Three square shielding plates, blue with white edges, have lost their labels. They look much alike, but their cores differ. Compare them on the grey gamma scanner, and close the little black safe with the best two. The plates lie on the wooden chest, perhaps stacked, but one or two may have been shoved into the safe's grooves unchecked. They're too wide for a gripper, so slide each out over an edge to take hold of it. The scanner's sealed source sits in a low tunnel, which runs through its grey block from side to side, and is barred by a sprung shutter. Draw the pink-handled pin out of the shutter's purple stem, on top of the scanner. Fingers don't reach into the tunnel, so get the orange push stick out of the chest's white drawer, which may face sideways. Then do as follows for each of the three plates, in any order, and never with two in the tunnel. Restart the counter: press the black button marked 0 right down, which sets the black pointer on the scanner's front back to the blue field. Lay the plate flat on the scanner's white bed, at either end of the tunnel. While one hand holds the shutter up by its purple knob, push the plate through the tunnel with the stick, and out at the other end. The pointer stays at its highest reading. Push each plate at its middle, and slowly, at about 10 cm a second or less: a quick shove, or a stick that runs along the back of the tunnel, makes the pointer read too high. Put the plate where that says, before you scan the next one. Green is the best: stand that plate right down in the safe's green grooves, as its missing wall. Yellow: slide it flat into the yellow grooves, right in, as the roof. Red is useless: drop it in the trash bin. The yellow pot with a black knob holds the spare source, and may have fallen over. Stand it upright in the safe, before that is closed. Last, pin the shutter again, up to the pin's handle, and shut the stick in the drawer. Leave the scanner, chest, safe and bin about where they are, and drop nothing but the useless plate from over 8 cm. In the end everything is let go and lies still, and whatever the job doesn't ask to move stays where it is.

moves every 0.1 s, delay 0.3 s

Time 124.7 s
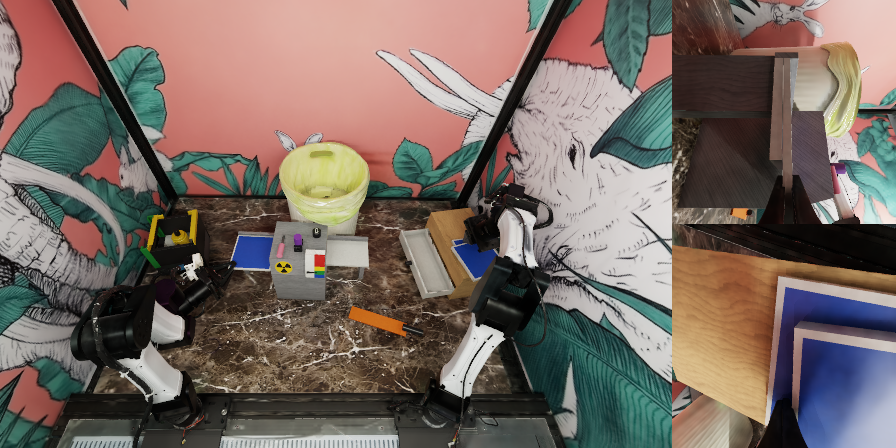C550 R607688392489593535527537411000 L434689371566501575500400500006

R510503485497500499500 L491490485496501500496
R509502486 L490486484
R508502490 L491484485499501502496
R508503492 L492485486499501503496
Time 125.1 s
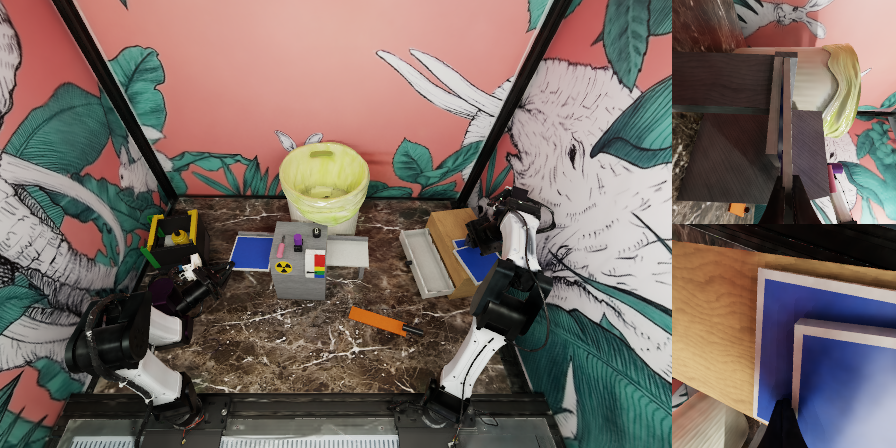C550 R608688388488593535527537411000 L432686369565502576500400504006

R506504490497501500500 L490487489500501505496
R503505487496501501500 L487487494501500507496
R502495489495501501500 L483486500503499509496
R500485493496500500500 L481484503505499512496
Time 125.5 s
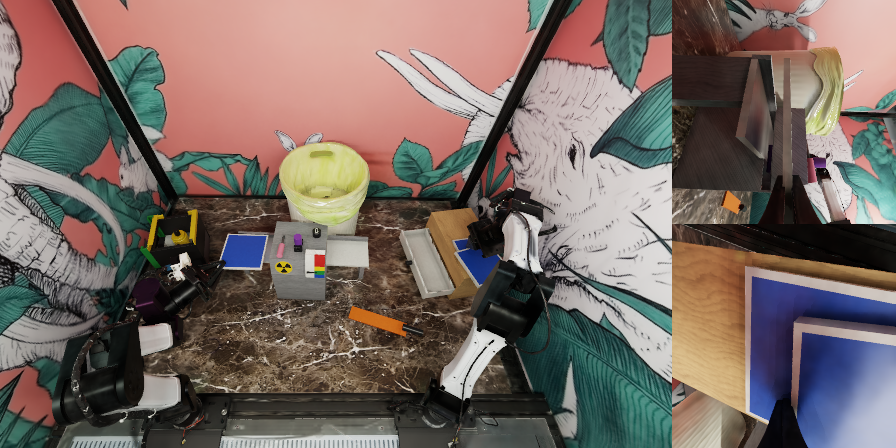C550 R608688386488593534528536411000 L428680366564504577502400504006

R505472503500499497500 L479484505505498513496
R511464515505497493500 L479485505506498514496
R510474517505496493500 L485489503505499511496
R511488511504493490500 L484489504505499512496
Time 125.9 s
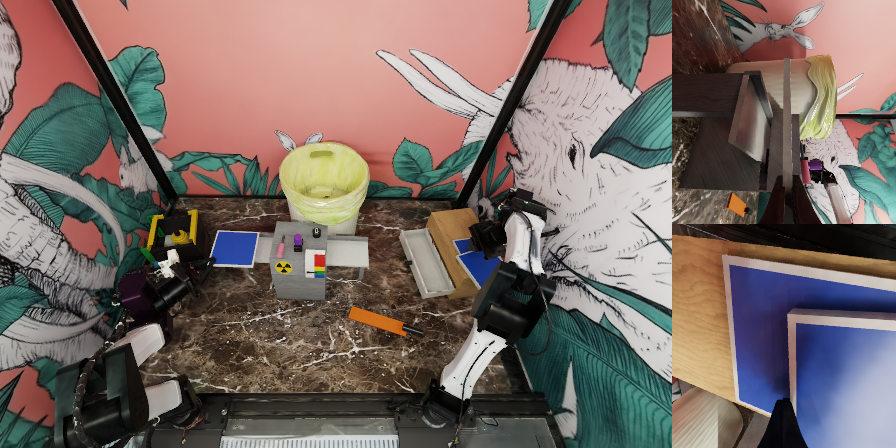C550 R608681384489594532527534410000 L422675367560508579511401501006

R511499504503490487500 L480487505505499514496
R511503499504487483500 L475481507506498517496
R512497496507485478500 L473479508507498518496
R513488496511483475500 L475483507505498518496
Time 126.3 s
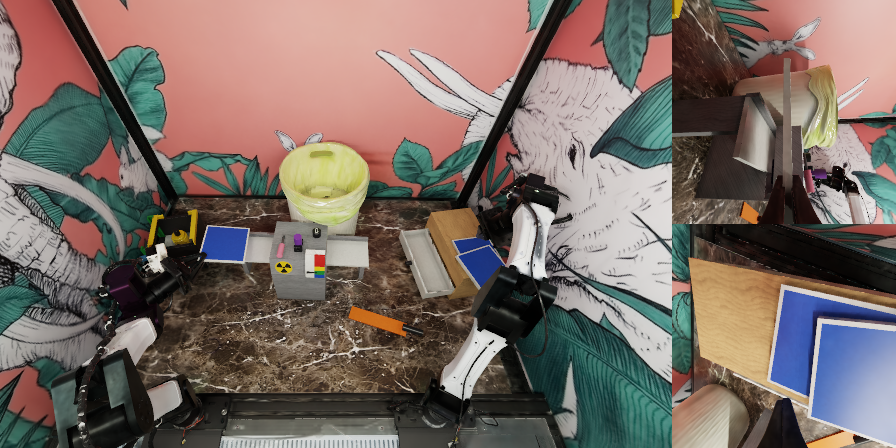C550 R611676385495594534535534413000 L415673369556513582521402501006

R515483499514482473500 L475487506503498518496
R516485502514482473540 L475491507501498518496
R517488503513482473540 L474494507500497518496
R518489503513482473530 L474497507498497519496
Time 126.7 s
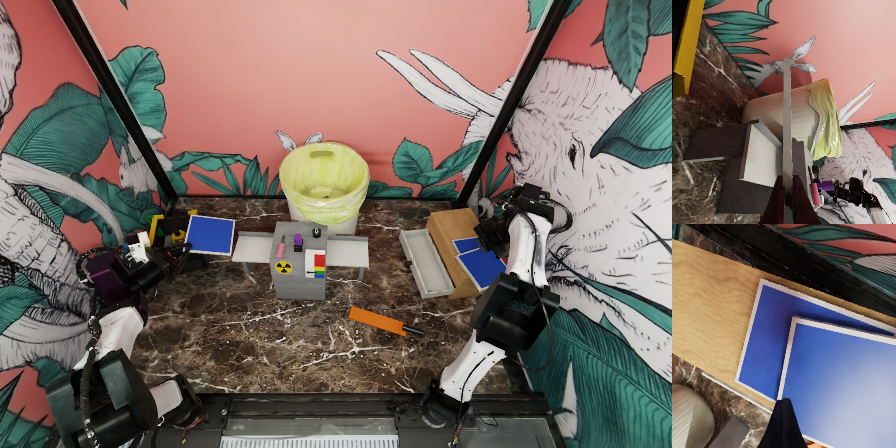C550 R612677378507592538554529421007 L407666372550518585536407498006

R518487502513482473505 L474497506497497519496
R517485502514482472500 L474497507496497519496
R519482502514482472500 L474499506495497520496
R519482502514482472500 L473500506493497521496
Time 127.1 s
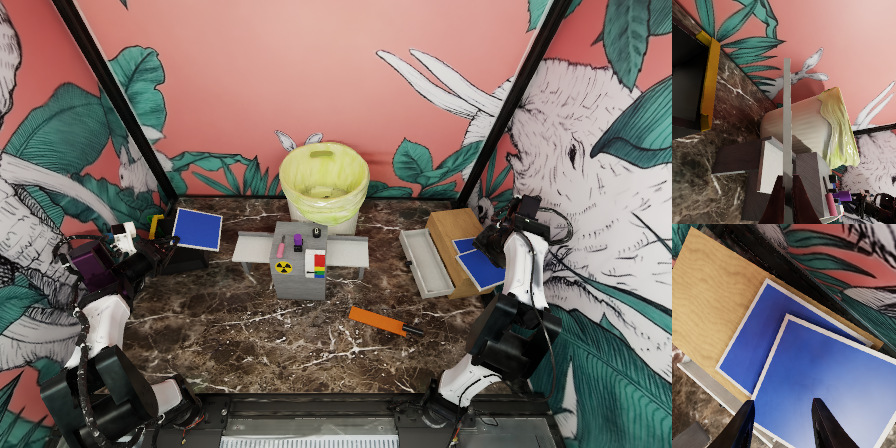C550 R612678373517587546572520434044 L399663375543527586551414502006

R519482503514482472500 L471500506492497522496
R517482502514482472500 L469499506491496523496
R516481502514481472500 L467499506490496524496
R515479502515480472500 L465499506490496525496
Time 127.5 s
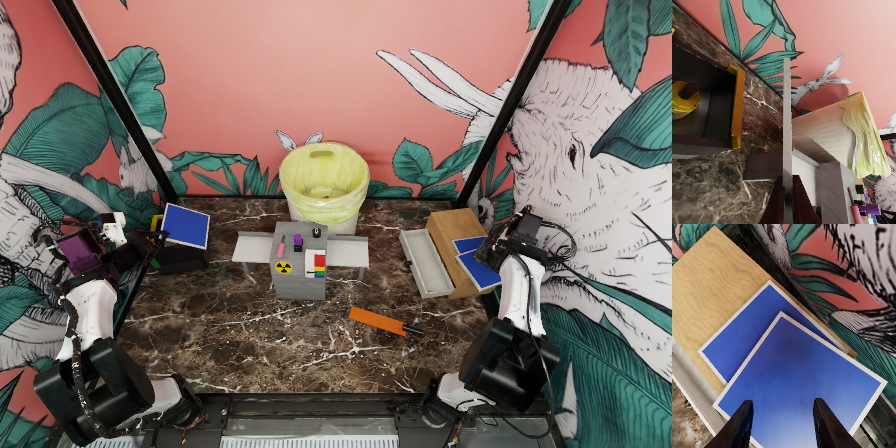C550 R615677369526580555584510447044 L392662377535539585565424508006

R513478502515480472500 L464498507489496526496
R511478502515479472500 L464497507489496527496
R510477503515479472500 L464496508489496527496
R509477502515478472500 L464496508489496527496
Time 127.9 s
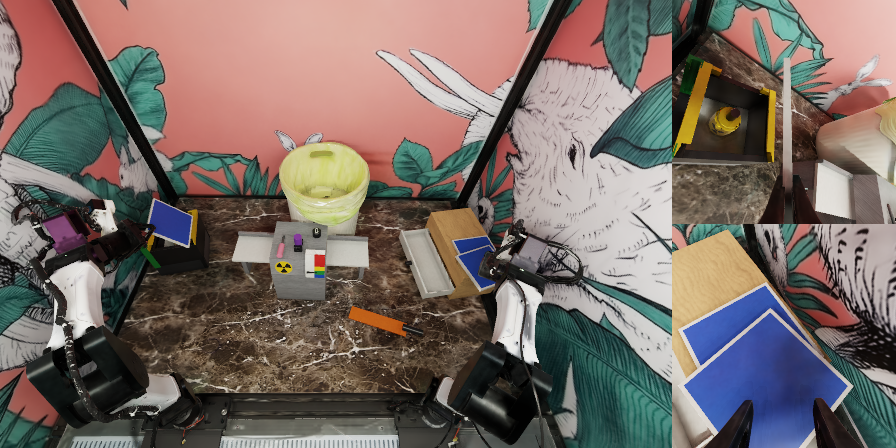C550 R618678363532569564592493461044 L382659380520553582579442519006

R508477501515478471500 L465495509489496527496
R507477500515478471500 L466495509489497526496
R505476499515477471500 L468494510489497524496
R505475499514477470500 L472494509490499521496
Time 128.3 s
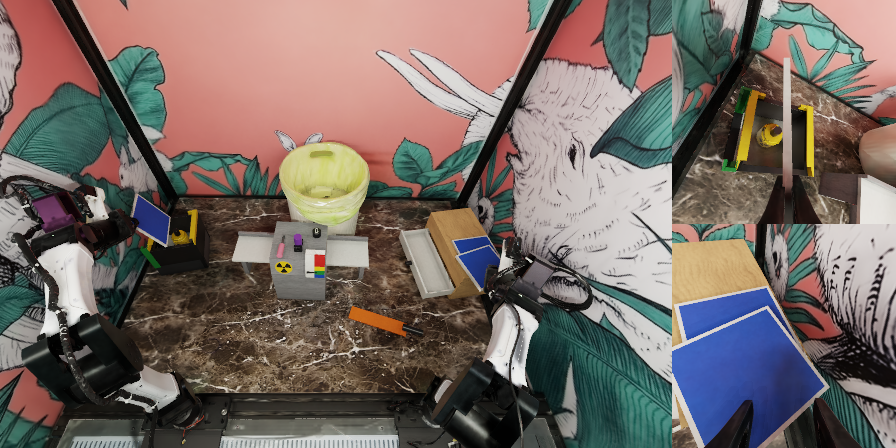C550 R620678358534555576594474477044 L370657383498565576590469529006

R504475498514477469500 L477494508490500518496
R503476497514478469500 L484494506490502514496
R502478495513479470500 L489494505490504511496
R501480496513479470500 L495493504491506507496
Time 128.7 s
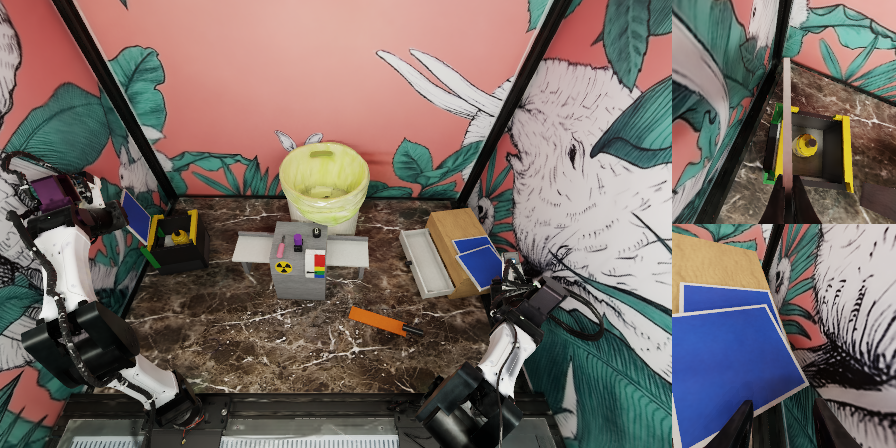C550 R622677354531544584590458488044 L363655386485570569594488533006

R500481497512479470500 L500494503491507504496
R498486499512478470500 L503496502491507502496
R496490499511479470500 L504498503492507501496
R494493500510479470500 L504503503493507501496
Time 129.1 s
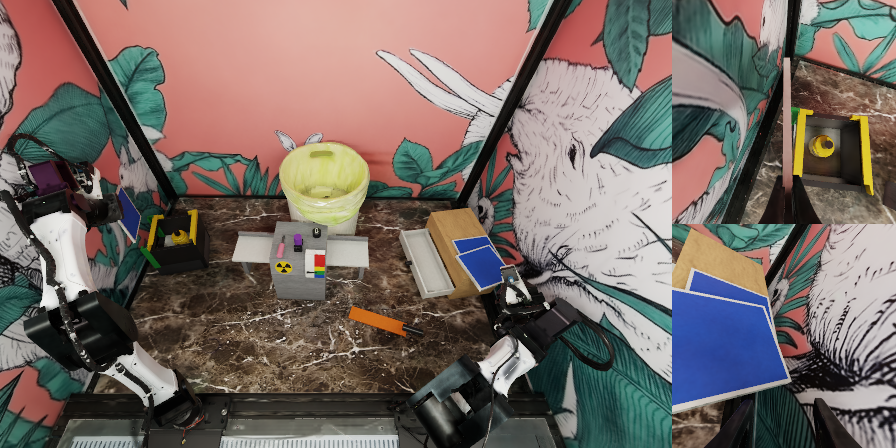C550 R624676350527530592580440496044 L361651388481574564595498530006

R493493500510479470500 L503506504494506501496
R492494502510479470500 L502515503496505500496
R490498502510480471500 L501521504498504501496
R488500503510480471500 L502527503499503500496
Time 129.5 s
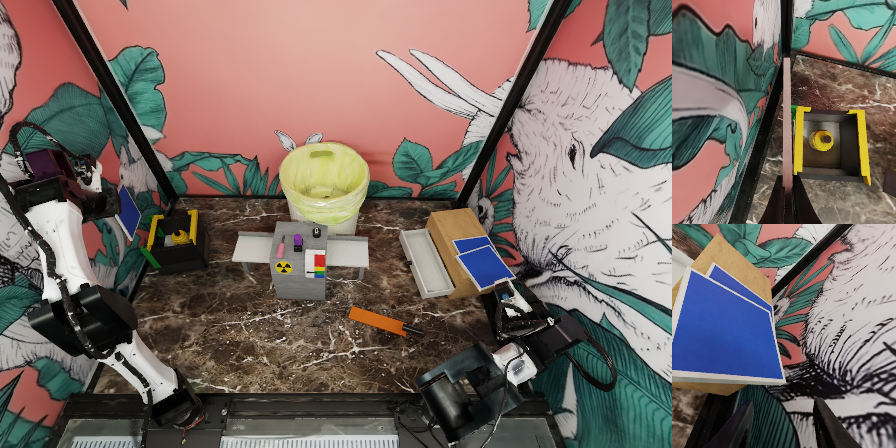C550 R624678348516518597565424503044 L362650388484578560597500526006

R488501503510480471500 L503525503500502501496
R488501503510480470500 L502504504504502503496
R500500500500500500500 L500500500500500500496
R500500500500500500500 L500500500
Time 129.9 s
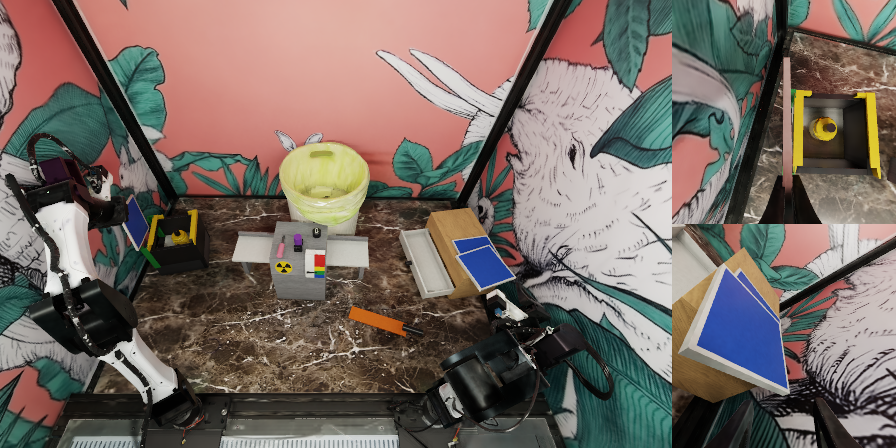C550 R622681349503510599548413507044 L363661388488583554597498524006

hold
R502505500
R501505501
R501503501
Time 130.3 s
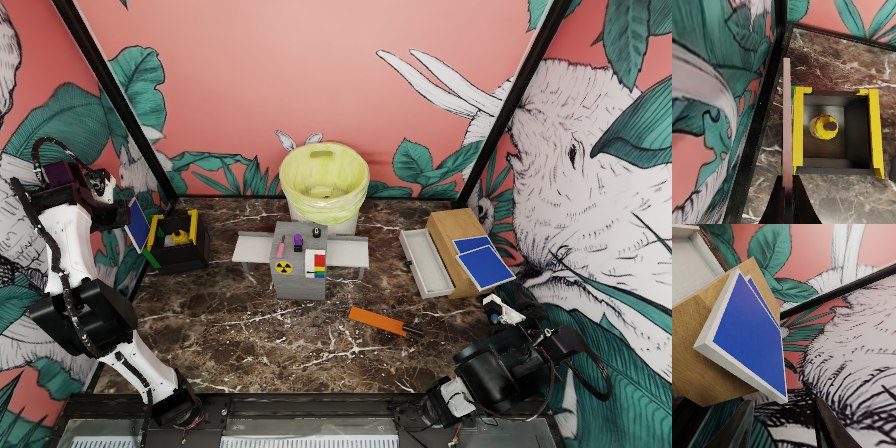C550 R622681349500508600543410507044 L363661387488583554597499524006

R501503501
R501503500 L498500502
L498501502
L499501502
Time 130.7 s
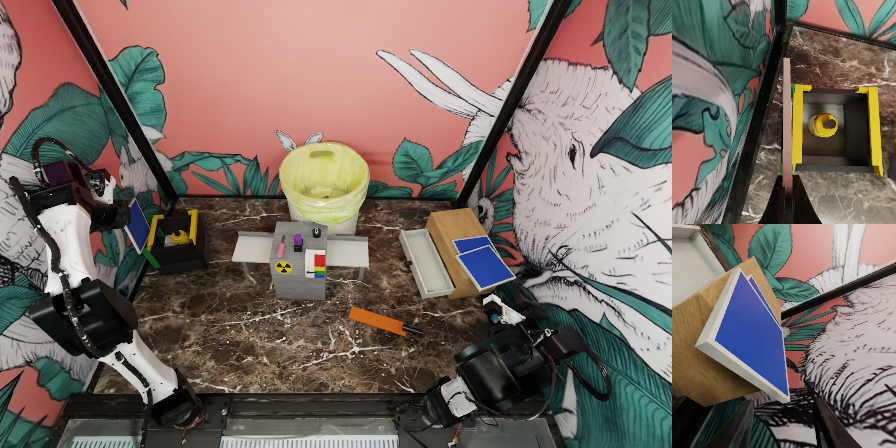C550 R622682349500508600544410508044 L363661387488584554597498524006

L499501502
hold
hold
hold
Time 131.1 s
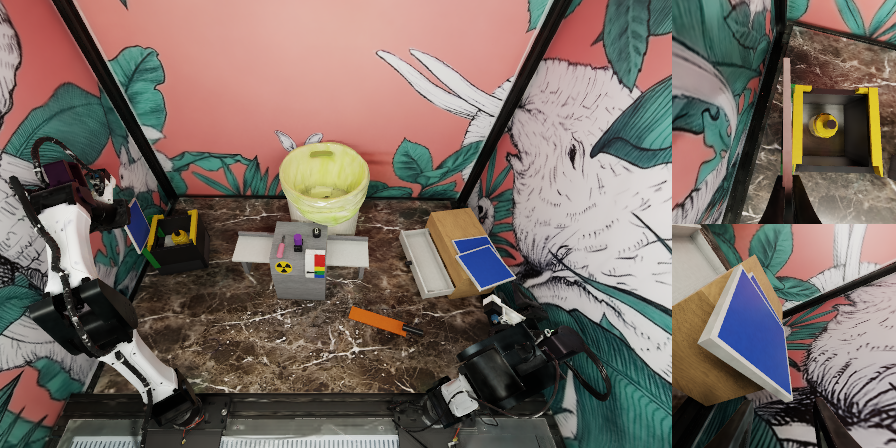C550 R622682349500508600543410507044 L363661387488584554597498524006

hold
hold
hold
L500498504502501501496
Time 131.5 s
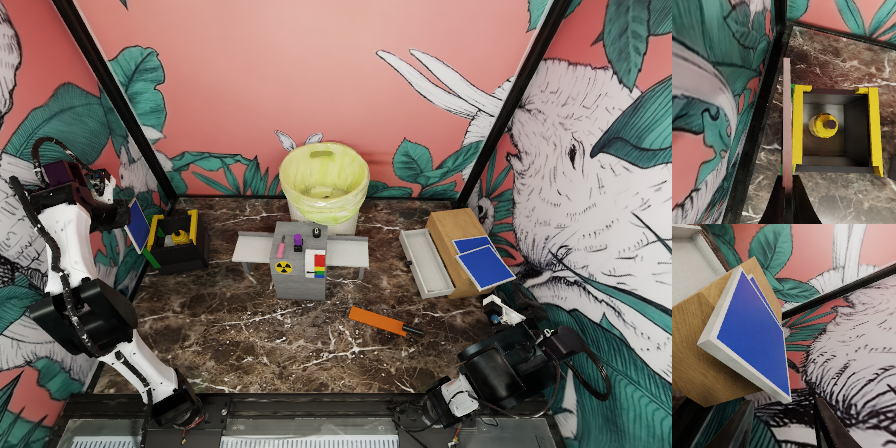C550 R622682349499508600543410507044 L363661387488584554597498524006

L500496506503501502496
L501496507504502502496
L503497507505503502496
L505499507504503502496
L507502507503504501496
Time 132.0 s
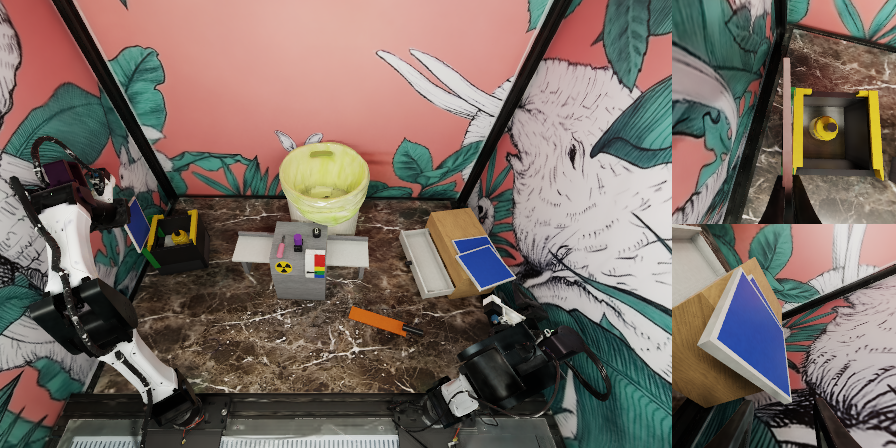C550 R622682349499508600543410508044 L362660389487582556597499524006

L506499507503503501496
L504497508503503501496
L503498507502502501496
L502499508503502501496
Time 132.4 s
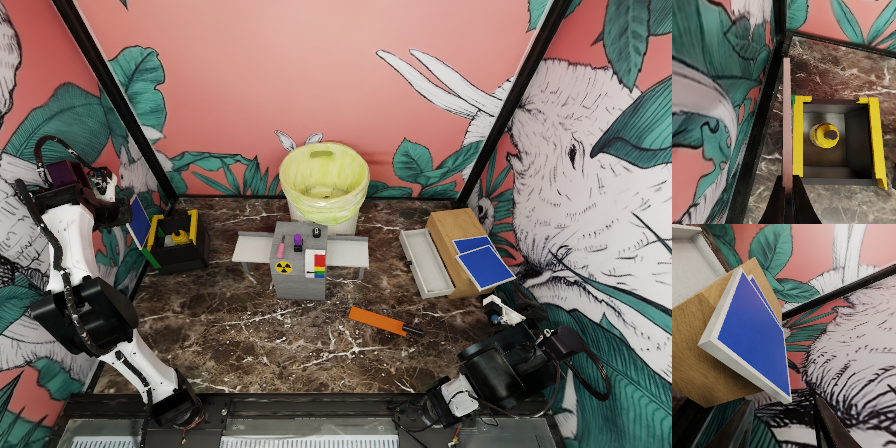C550 R622682349499508600543410508044 L362661391487581558597500523006

L501499511504502501496
L501499511504502501496
L501502510505502502496
L501504508507502502496
L501504508507502502496
L501501506509502502496
L501501505509502502496
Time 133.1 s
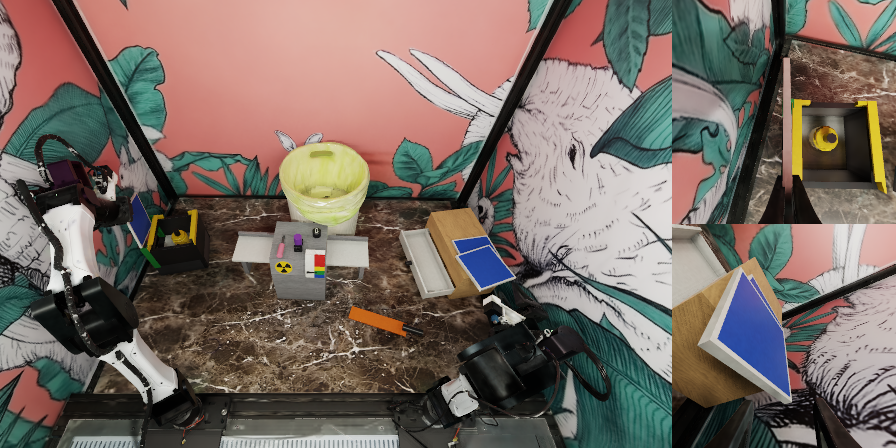C550 R622682349499508600543410508044 L363662391487580558597500522006

L501502505509502502496
L502505505509503501496
L502508504509503501496
L502508505507503500496
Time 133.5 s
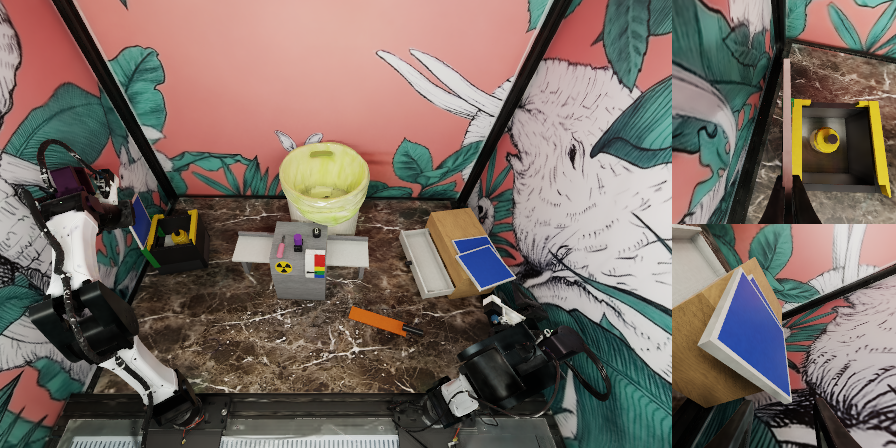C550 R622682349499508600543410508044 L363662391485577562597501522006

L502511504507503500496
L502514504506503500496
L502514504506502500496
L502517503505502500496
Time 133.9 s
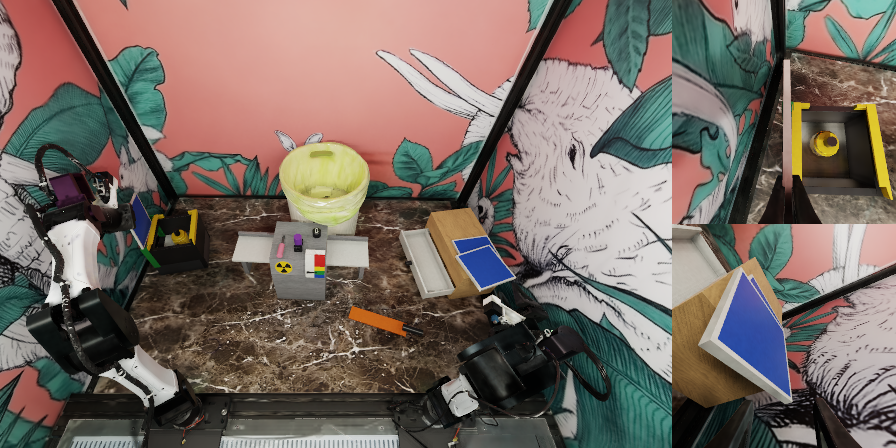C550 R622682349499508600543410508044 L363662390484573567598501522006

L502520502505502499496
L501520502503502499496
L501523501502502498496
L502526500
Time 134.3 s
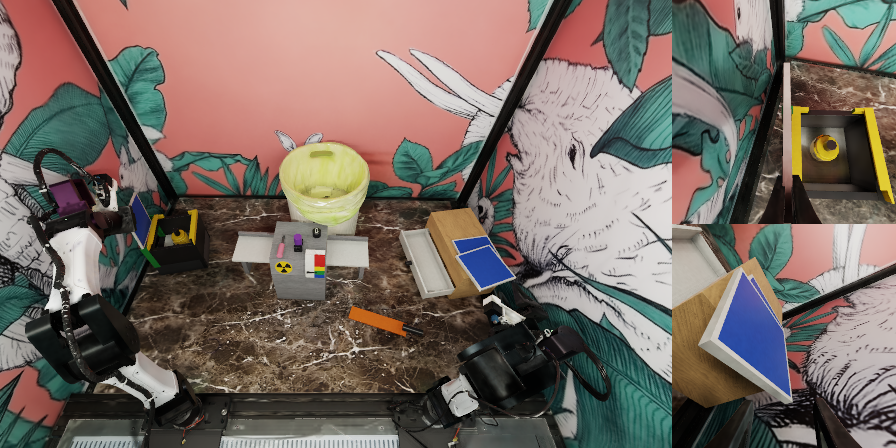C550 R622682349499508600543410508044 L364662389482567572598502522006

L502528498500501498496
L502528498
L502529498497501497496
L502529498496501497496
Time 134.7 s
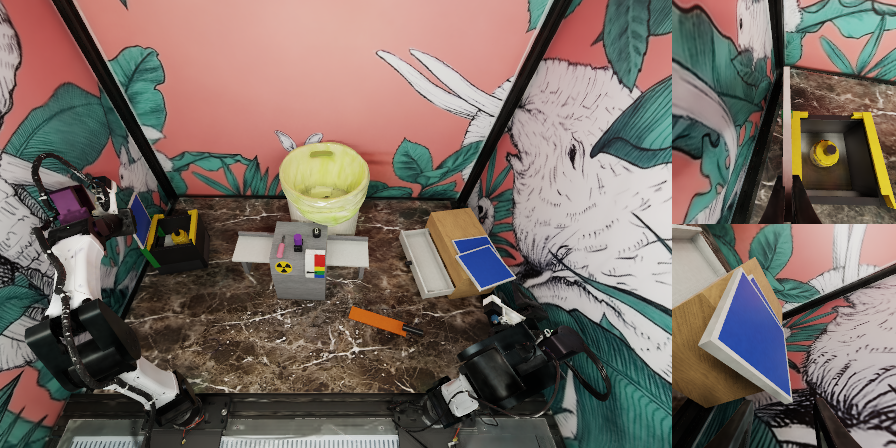C550 R622682349499508600543410508044 L364662389482563576598502522005

L502529498495501496496
L502529498495501496496
L502529498495501496496
L502529498495501496496
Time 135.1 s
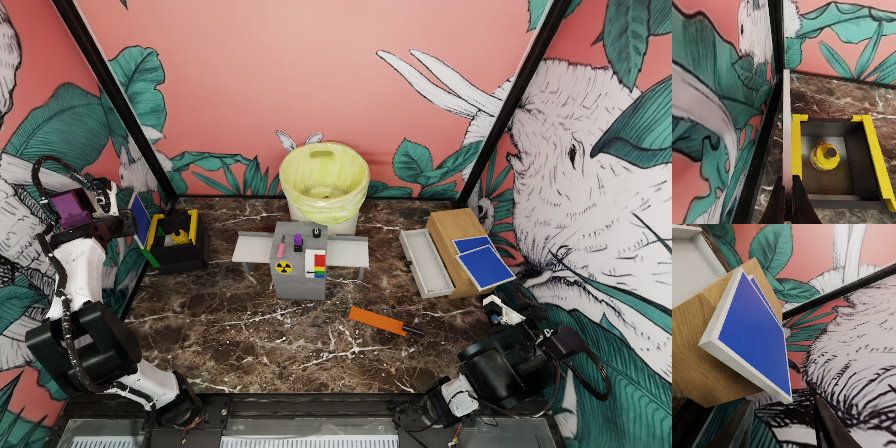C550 R622682349499508600543410508044 L364662389482561577598502521006

L502529498494501496496
L503529498494501497496
R499505496502497495500 L502526499495501497496
R497509492504493491500 L502523500496502497496
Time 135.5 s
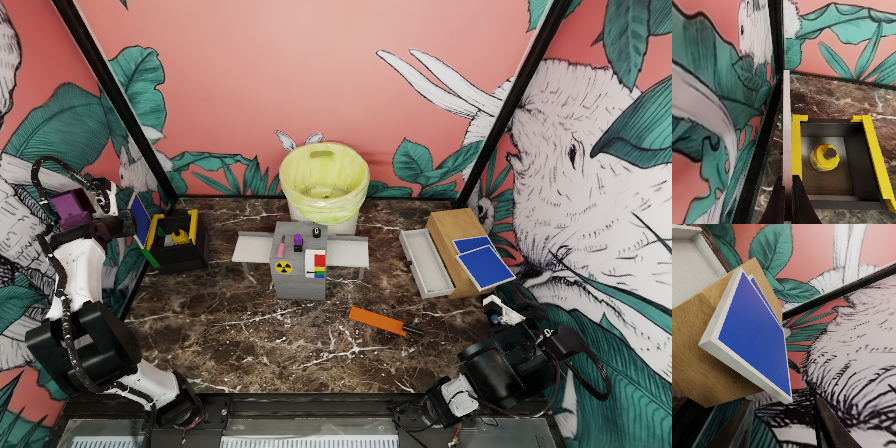C550 R622682349499508600543410508044 L364662389482561577598502521006

R496513492505489487500 L501515501499502497496
R493510494507486482500 L500508503501503498496
R490501501508484477500 L499501503502503498496
R489495505508483475500 L498495504503502499496
R490489508509483473500 L498491504502502499496
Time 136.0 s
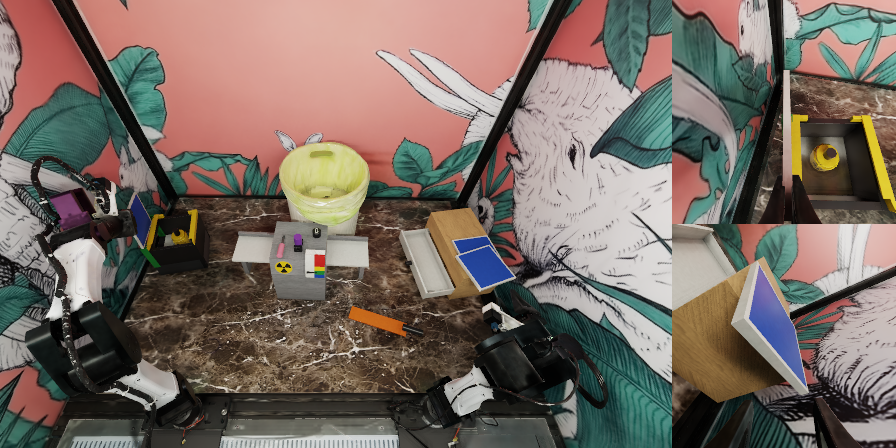C550 R622690347491505599540409509044 L363662389483561577598501521006

R492490510509484474500 L497486505
R490494511508484476500 L498483506499502499496
R490495511508485477500 L498481506497502500496
R493493509507488481500 L499479506495502500496
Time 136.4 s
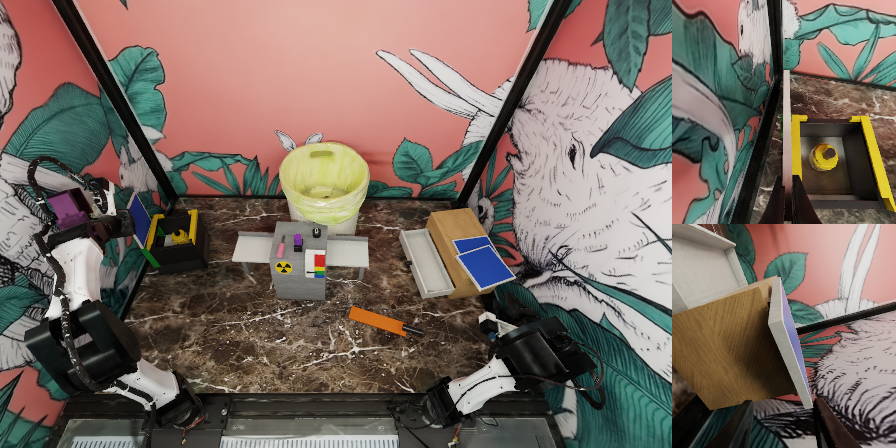C550 R620690348480502598524403507044 L363661390484562577598500521006

R495493507505492486500 L500479505495502501496
R496494505504495491500 L500481503494501501496
R498496503503497493500 L502486502493501501496
R499497503502498495500 L503493501493501500496
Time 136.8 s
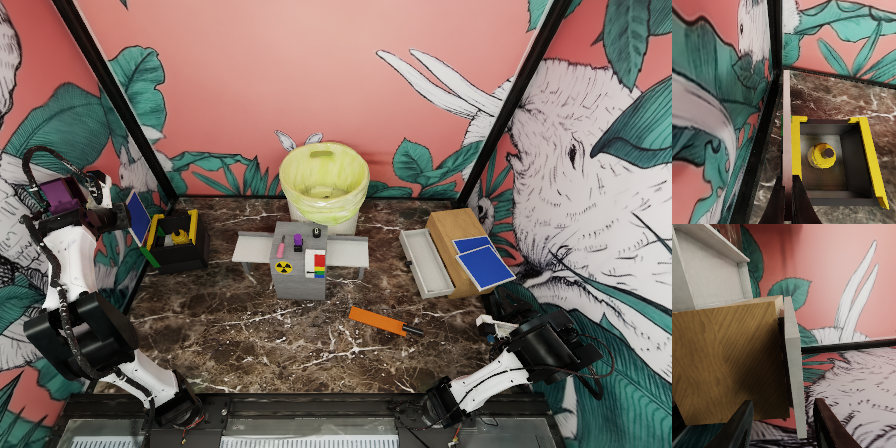C550 R618689351468501595509400504044 L361657392486567573598498520006

R500497503502498496500 L504501498492501499496
R501497503502499496500 L504511496492501499496
R501498503502499497500 L505515495493501499496
L505512495495501500496
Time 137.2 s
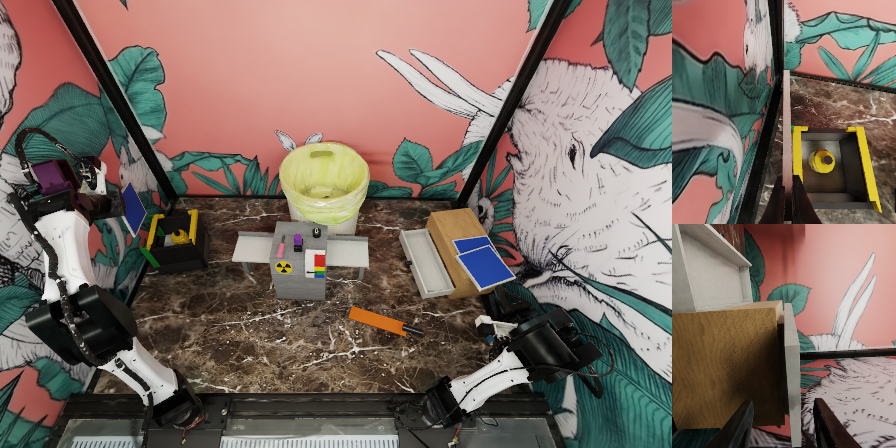C550 R617689351466501594505400503044 L361652395486570570598500520006

L505511496497501500496
L505513496497501500496
L505513497
L506514497
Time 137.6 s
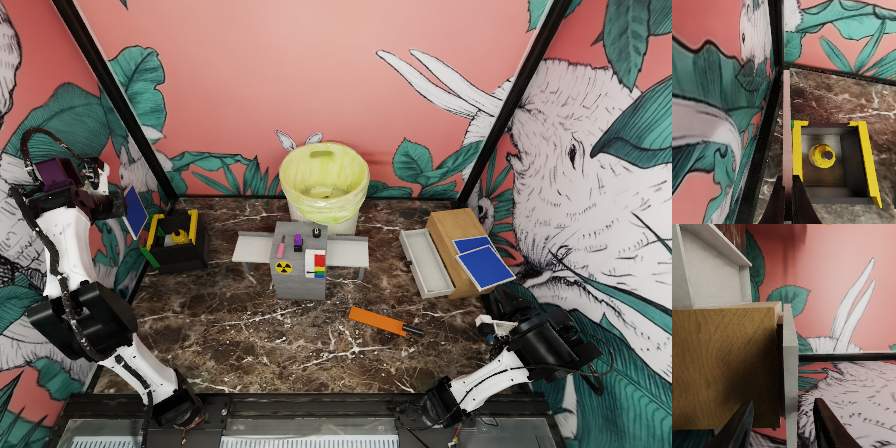C550 R617688352466501594503400502044 L361655394486572568598500520006

L506516497497501500496
L507518498497501499496
L506518498496501499496
L506518499496501499496
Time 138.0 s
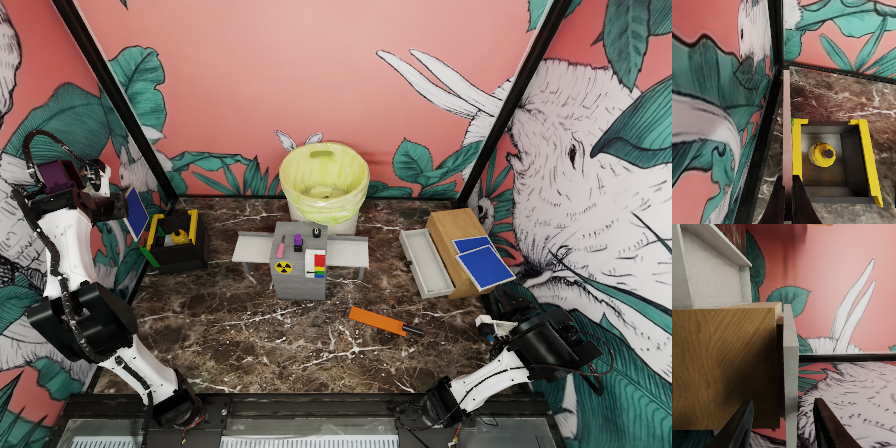C550 R617688352465501594503400502044 L361655394486571569598500520006

L506518499496501499496
L506518499496501499496
L505517499496501498496
L505517499496501498496
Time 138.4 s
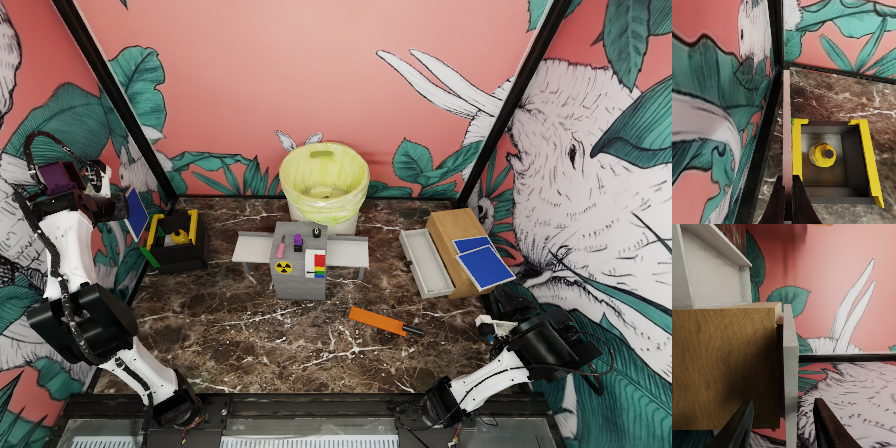C550 R617688352465501594503400502044 L361655394485571569598501520006

L505517499496501498496
L505517499496501498496
R499499506500501500500 L506516498495502497496
R498498511 L507515496494502497496
R495497518 L504505497496502497496
R494495522 L501496497497502497496
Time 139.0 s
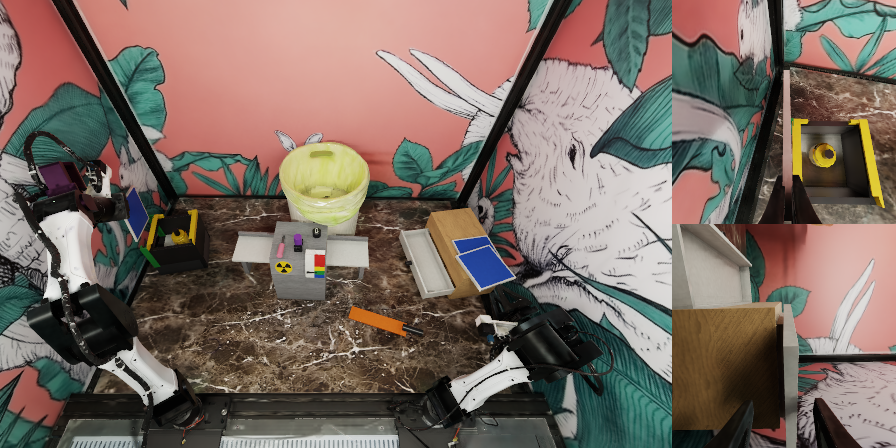C550 R616689353465501594503400502044 L361655394485571569598501520006

R497493516501503499500 L500493493497502498496
R502494509501504499500 L501490489499503498496
R506495503501504499500 L503493484
R505495501501503499500 L503496481499502499496
